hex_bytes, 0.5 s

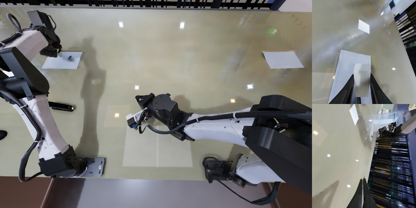R -78 454 231, -72 32 62, -24 -95 21, 0. L -601 453 522, -76 57 31, 0 -48 88, 29. Camera 549, 0 91 41, 100 0 0

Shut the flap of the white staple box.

800800800800800800FFF88E7E98327EE850837CD2
